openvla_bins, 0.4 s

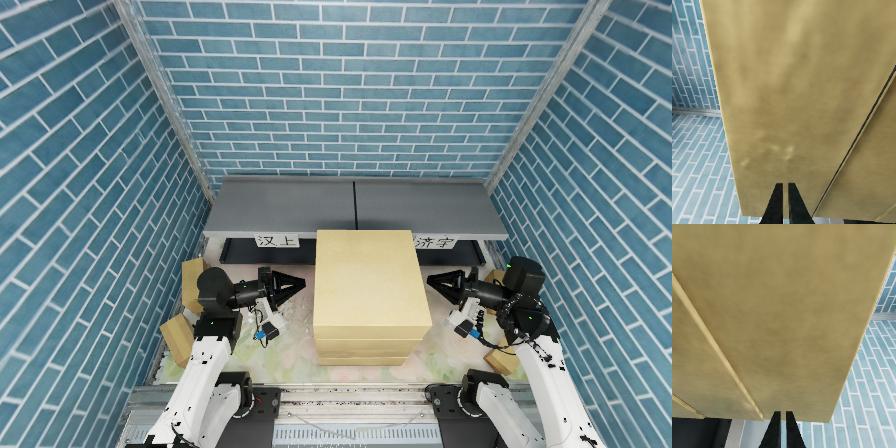R 230 136 657, -94 -21 27, -5 -70 -71, 3. L -84 141 646, 98 -16 14, 2 71 70, 3. Camera 881, 2 -64 -77

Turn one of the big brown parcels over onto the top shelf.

128 128 129 127 127 128 9 127 128 128 128 127 128 10
